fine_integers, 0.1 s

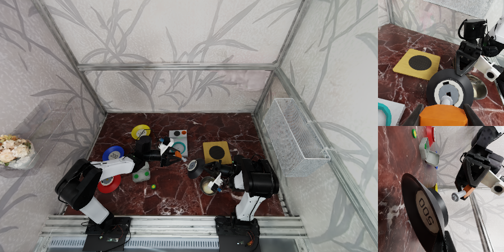R 260 -154 104, 24 97 -7, 4 6 100, 3. L 294 -18 157, 11 -96 -27, -95 -18 25, 45. Camera -107 -85 905, 63 1 -78, 1 -100 -1
26000,-15393,10364,2953,21721,20365,345,29394,-1830,15714,16237,-11021,9672,4461

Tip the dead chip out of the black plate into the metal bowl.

25998,-15393,10375,2956,21722,20366,0,29113,-2925,14691,17352,-9933,9208,0
